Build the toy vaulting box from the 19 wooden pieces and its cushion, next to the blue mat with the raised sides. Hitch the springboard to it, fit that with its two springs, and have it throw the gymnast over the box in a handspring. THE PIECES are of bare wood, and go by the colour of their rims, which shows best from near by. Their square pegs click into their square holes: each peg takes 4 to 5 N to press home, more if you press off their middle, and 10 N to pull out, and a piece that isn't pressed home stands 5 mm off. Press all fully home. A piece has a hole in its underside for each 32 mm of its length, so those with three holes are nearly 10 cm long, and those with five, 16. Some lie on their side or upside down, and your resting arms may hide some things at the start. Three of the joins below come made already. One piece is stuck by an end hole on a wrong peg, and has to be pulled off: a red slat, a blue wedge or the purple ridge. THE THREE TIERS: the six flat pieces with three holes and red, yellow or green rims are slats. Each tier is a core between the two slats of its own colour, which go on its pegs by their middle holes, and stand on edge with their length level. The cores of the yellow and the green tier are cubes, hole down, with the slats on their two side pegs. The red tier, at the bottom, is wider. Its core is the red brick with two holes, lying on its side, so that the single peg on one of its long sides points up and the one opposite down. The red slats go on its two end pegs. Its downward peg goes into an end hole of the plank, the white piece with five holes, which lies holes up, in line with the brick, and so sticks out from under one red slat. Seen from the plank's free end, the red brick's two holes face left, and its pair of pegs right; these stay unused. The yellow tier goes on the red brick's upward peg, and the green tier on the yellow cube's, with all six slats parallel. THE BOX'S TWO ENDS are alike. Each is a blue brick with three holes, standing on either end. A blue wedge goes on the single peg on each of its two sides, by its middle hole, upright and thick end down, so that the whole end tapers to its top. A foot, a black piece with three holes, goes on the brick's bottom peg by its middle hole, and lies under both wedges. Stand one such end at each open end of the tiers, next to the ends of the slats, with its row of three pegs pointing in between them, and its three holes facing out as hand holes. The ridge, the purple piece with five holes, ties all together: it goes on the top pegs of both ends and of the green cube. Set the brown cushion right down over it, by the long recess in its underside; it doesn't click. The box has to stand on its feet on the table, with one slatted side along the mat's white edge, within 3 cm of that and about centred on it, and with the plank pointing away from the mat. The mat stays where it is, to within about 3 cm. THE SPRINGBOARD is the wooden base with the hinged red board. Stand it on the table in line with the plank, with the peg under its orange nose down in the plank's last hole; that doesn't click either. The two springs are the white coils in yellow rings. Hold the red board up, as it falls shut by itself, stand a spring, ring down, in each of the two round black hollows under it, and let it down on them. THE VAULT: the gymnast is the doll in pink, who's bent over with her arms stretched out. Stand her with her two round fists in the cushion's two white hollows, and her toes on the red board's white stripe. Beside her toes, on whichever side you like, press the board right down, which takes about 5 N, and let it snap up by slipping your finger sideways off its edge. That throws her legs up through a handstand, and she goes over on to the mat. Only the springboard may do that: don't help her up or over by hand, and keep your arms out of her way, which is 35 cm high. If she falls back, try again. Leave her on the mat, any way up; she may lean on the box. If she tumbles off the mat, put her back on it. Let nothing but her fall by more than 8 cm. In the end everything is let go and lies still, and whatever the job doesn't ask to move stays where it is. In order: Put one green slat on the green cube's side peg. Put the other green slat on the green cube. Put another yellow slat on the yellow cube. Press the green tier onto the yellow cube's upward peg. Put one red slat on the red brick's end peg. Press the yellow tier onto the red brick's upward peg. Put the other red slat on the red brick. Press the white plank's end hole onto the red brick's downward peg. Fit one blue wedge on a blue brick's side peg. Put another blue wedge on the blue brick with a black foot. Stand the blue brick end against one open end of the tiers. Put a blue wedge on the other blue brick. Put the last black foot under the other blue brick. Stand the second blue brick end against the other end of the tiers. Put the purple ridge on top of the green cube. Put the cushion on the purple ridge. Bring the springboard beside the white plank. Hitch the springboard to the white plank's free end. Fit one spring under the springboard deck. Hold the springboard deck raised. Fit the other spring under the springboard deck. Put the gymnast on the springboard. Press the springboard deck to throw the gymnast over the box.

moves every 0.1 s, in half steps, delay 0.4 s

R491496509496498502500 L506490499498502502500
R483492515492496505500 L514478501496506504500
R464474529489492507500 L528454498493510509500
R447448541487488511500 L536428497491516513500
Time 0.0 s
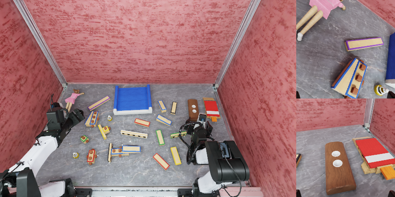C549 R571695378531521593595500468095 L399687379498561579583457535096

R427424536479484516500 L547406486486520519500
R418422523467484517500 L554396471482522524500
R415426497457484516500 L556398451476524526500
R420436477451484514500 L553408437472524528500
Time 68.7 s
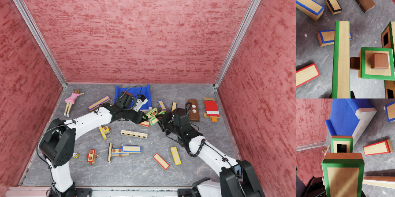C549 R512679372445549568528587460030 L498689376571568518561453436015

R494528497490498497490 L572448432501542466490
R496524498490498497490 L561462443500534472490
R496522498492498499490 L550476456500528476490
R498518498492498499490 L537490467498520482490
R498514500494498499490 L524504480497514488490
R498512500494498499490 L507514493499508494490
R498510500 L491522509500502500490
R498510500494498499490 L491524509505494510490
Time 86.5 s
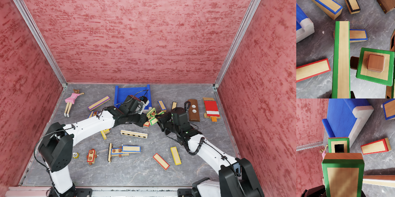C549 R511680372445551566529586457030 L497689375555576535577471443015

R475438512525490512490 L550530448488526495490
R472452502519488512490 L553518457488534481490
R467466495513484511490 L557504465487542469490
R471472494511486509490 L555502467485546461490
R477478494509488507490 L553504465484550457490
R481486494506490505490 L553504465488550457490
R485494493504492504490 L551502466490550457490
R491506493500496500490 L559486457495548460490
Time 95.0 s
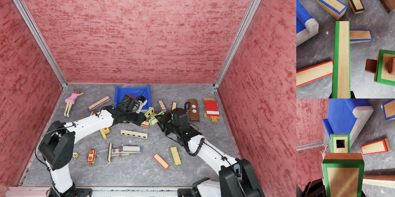C549 R511680372445551566529586458030 L496691377557575533575469441015

R498506498 L532474475501512488490
R498506500 L536470475501514488490
R498506500 L538468473503516486490
R494498499500496502490 L542474472501516488490
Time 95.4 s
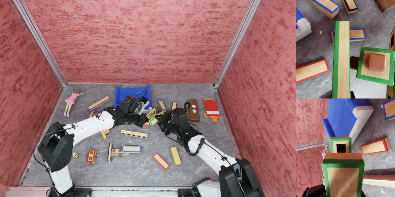C549 R511680372445551566529586458030 L497690375557575533575469441015

R488490499502494504490 L546478472501518488490
R482482500504492506490 L550482470499518488490
R478474500507490507490 L554488469499520488490
R472466498509486509490 L557492467497520488490
R468458499511484511490 L561496467497522488490
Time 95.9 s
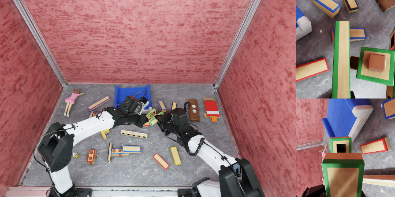C549 R511680372445551566529586458030 L497690375557575533575469442015

R465472489507482511490 L566482476503520484490
R462486481501480510490 L571468486506520477490
R462486481501480510490 L571468486506522477490
R462484481501480510490 L571468486508522477490
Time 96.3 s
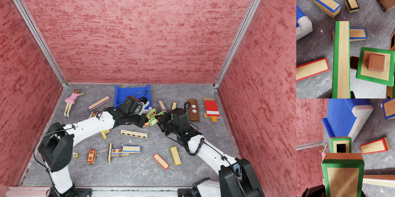C549 R511680372445551566529586458030 L497690374556576534576470442015

R468462497511484511490 L562492469499524484490
R475438512521490512490 L554518453489526491490
R475432516523492514490 L552522449487526493490
R475434516523492514490 L550522452487526493490
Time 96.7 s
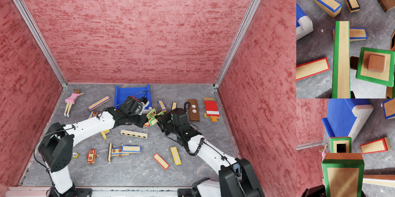C549 R511680372445551566530586458030 L497690374555576534576470443015

R475434516523492514490 L548524452487524493490
R472448506517488513490 L553510459488532481490
R468460499511486511490 L556496469489540467490
R472466498509488509490 L554496469487546461490
R478472498507490507490 L554496471486548457490
R482482498504492506490 L554496469488550457490
R486488497502492504490 L552496469488550457490
R492500497498496502490 L557478461494548458490
R498512498494498499490 L560462453501544462490
R500514496494500499490 L560458451503540468490
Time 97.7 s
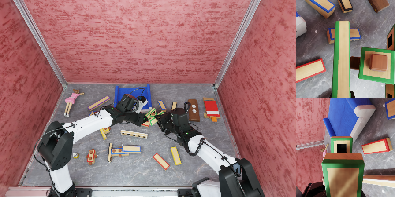C549 R511680372444550566529586459030 L497689375566571525568458440015

R500516496494500499490 L565452444501540468490
R498518496494498499490 L569446440497542468490
R498518496492498497490 L573442436495544466490
R498520496492498497490 L574438431493546466490
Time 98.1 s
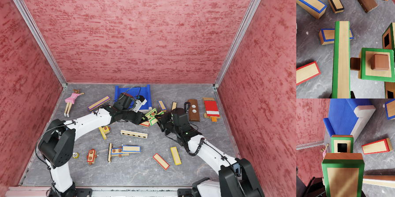C549 R511680372444550566529586459030 L497690376571567519562452438015

R498520496492500497490 L576436431493546464490
R500520496492500497490 L579438433505542463490
R500520496492500497490 L581438433517538462490
R500520496492500497490 L577440433512546455490
R498518496494498499490 L573440434508552451490
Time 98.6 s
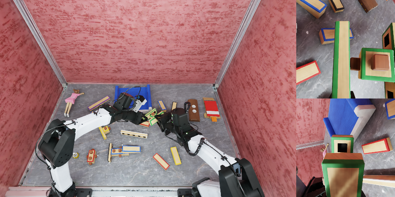C549 R511680372444550566529586459030 L497690376571568518562452439015

R496512498 L571430438507554461490
R496510498 L569426438508556473490
R496512498 L573428436506550471490
R498514498 L575432435503544466490
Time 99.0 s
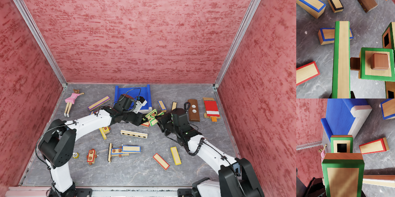C549 R511681372445552566530585457030 L497692375573566519561451437015

R500518496494500497490 L577436433503542464490
R500518496494500497490 L577436433503542464490
R500518496494500497490 L577436433503542464490
R500518496494500497490 L577436433503542464490
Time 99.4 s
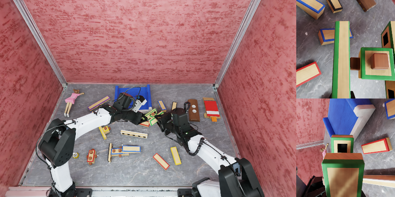C549 R511680372444550566529586459030 L497690376572567518560452436015

R500518496494500497490 L577436433503542464490
R500518496494500497490 L577438433505542463490
R500518496494500497490 L577436433505544463490
R500518496494500497490 L577436433505544463490
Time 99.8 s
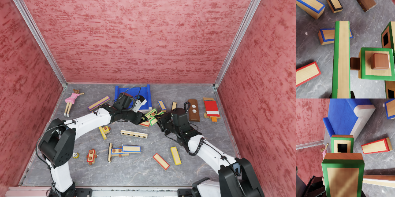C549 R511680372444550566529586459030 L497690376572567518560452436015

R500514496494500499490 L565450444503536468490
R502510498 L555464457502530474490
R502506498496500498490 L543478468500522480490
R502502498 L530492479501516486490
R504500500498500500490 L516502495501510492490
L499512510504504498490
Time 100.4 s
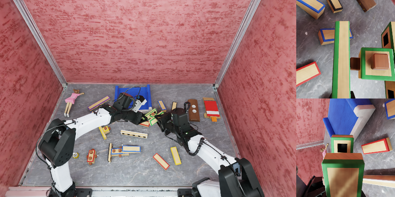C549 R511680372444550566529586459030 L497690376572567518560452437015

L499512510509494507490
L499512510511486517490
L496506504516480527490
L494498499517476531490
L492488497512480523490
L492482501507484513490
L500482498504492506490
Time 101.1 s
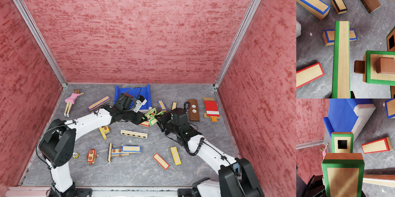C549 R510680372444550565529586459030 L497692376567570524566458437015

R500496502 L507486493
R500498502 L521478484502504496490
R498502502500502498490 L534466477501512488490
R492494501502498502490 L540472476501514488490
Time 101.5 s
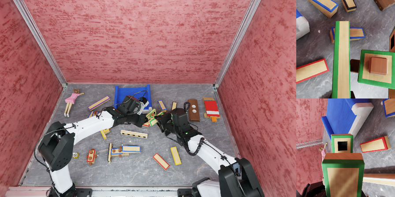C549 R510681371444551565530586458030 L497690375558575532574468440015

R488486501504496504490 L544476474501516488490
R484478503506494505490 L548480472499518488490
R480470502509492507490 L554486471499518486490
R476462502511490509490 L558490469499520486490
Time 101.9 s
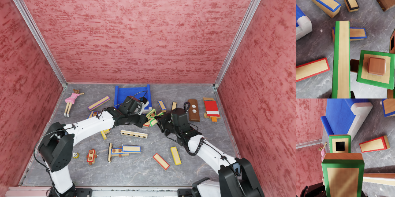C549 R510681371444552565530586458030 L497690375557576533575469442015

R470454503515488511490 L563494466497522486490
R467468495509486511490 L566480476502522482490
R467482485503484510490 L571466484508520477490
R465480485503482510490 L571464486508520477490
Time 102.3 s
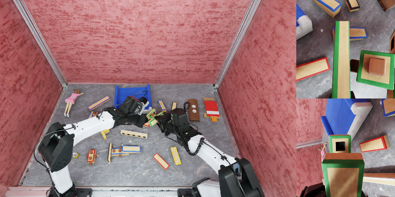C549 R510681371444552564530586458030 L497690374556576533576470442015

R465480485503482510490 L573464486508520477490
R470458501513488511490 L564488468499524484490
R477434516523494514490 L554514451489526491490
R478428520525494514490 L552520449487526493490
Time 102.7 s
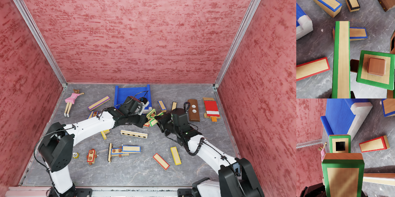C549 R510681371444552564530585458030 L497690374555576534576470443015

R478430520525494514490 L550520450487526493490
R478430520525494514490 L550520452487524493490
R475442510519492512490 L553506459488532481490
R470456503513488511490 L558494469489540467490
R474462502511490509490 L556492469487546461490
R480468504511492509490 L554490471486548457490
R484474503509494507490 L554490471488548455490
R486482503506496505490 L552490471490550455490
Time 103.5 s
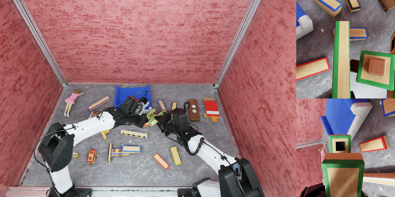C549 R510681371443552564530586458030 L497690374557576532575468443015

R494496501500498502490 L557474461496548458490
R498506500498502498490 L560460453501544462490
R500510500 L560456451505540467490
R500512500 L565450444501540468490
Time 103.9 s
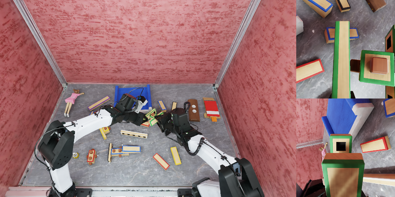C549 R511680372444551565530586458030 L497690376568570522565455439015

R498512500496502498490 L569444440497542466490
R498514498 L571438436495544466490
R498514498 L574436431493546464490
R498516498 L574434431493546464490
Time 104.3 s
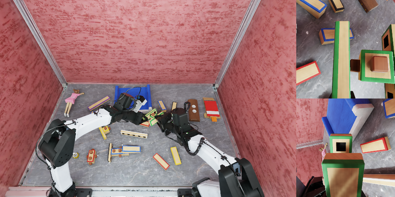C549 R511680372444551565530586458030 L497690376571568519562452438015

R498514500 L579436433505542463490
R498516498 L581436435517538460490
R500516500 L577438435512546455490
R498514498 L573438434508552449490
R496510500 L569430436505554461490
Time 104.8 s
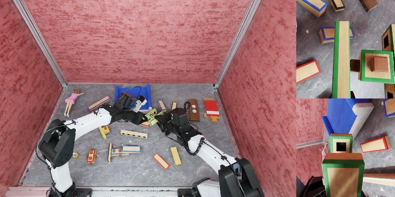C549 R510680372443551565530586458030 L497690376571568518563452439015

R494510501 L569428436506556473490
R496510500 L571428436506550471490
R498512500 L575430433503544466490
R498516500 L575436433503542464490
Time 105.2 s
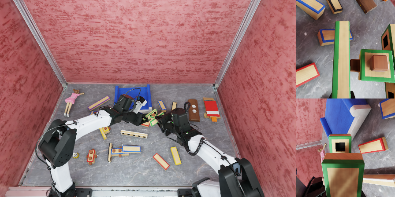C549 R511681372444552565530585457030 L497691376574565519560451437015

R498516500 L575436433503542464490
R498516500 L575436433503542464490
R498516500 L575436433503542464490
R498516500 L575436433503542464490
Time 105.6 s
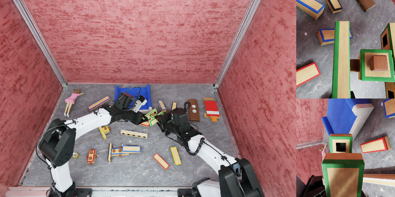C549 R511680372444551565530586458030 L497690376572567518560452436015

R498516498 L575436433503542464490
R498516498 L575436433503542464490
R498516500 L575436433505542463490
R498514500 L569442440503540466490
R498512500 L563450444503536470490
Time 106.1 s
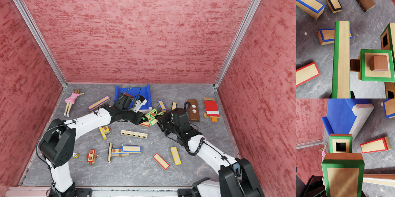C549 R511680372444551565530586458030 L497690376572567518560451437015

R500508500 L553462457502530474490
R500504500498502498490 L543476468502522480490
R502502502 L534486475501518484490
R502498502500502500490 L525494484499512488490
L519500490499512488490
L514506499501512488490
L501516512501510490490
L490526525501508494490
L494528521501508494490
L488538521503500506490
R500496504 L487542517505492516490
R500496504 L483540517508486525490
R500496504 L477538518511480531490
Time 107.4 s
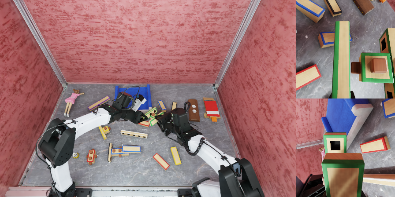C549 R511681372444552565530586458030 L496689378574564519559451436015

R500496504 L486528505508482527490
R500496504 L494514497506486522490
R500496502 L497502494503490516490
R500494502 L497492492503490512490
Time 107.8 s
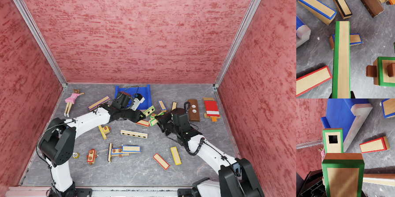C549 R511681372444552565530586458030 L494692381568569526566458438015

R500496502 L499486494504492506490
R500496502 L503482494504494504490
R498496502 L503486494
R498496502 L502494496
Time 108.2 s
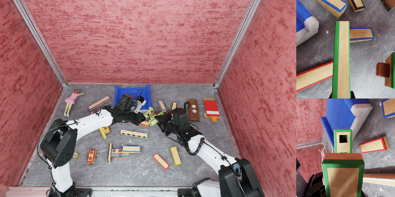C549 R511681372444552565530586458030 L494694379559575530573467440015

R498496502
R500496502
R500496502 L500496502
R500496502 L500496502
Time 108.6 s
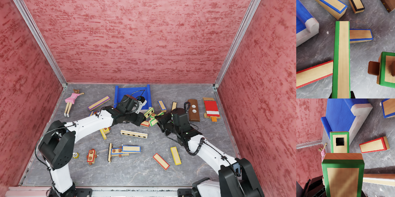C549 R511681372444552565530586458030 L494692378557575533575469441015

R498496502 L500496502
R500496502 L500496502
R500496502
R500496502
R498496502
R498496502
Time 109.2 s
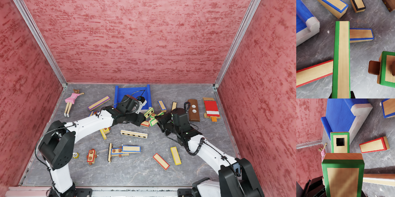C549 R511681372444552565530586458030 L494692378557575533575469441015

R500496502
R500496502
R500496502
R498496502
R498496502
R498496502
R500496502
R500496502
R500496502
R498496502
R498496502
R500496502
R500496502
R500496502
R498496502 L505496494
R498496502 L509494487500498498490
R500496502 L510490481
R500496502 L512490479
R500496502 L512494479
R498496502 L510502481498500500490
R498500500 L520496478498506496490
R496502500 L533484469499514490490
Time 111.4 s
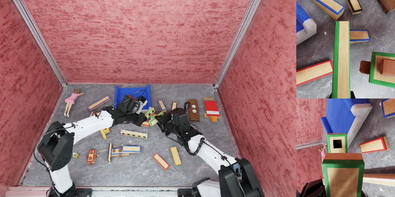C549 R511681372444552565530586457030 L496689376558574534574468441015

R496504500500500500490 L535482469499516490490
R496504500 L537480467499518490490
R490496499502496502490 L539486467499518490490
R484488499504494504490 L543492464497518490490
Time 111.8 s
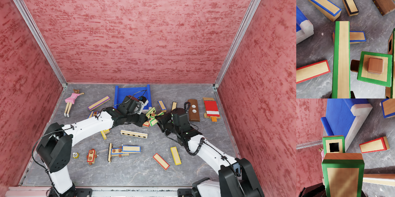C549 R511681372444552565530586457030 L497688375558574535575469442015

R480480500506490505490 L549496464497520490490
R476472500509490507490 L553500461495520490490
R470464499511488511490 L555506461495520490490
R466458499513484513490 L559512459495522490490
R463470489509482511490 L564496468499522486490
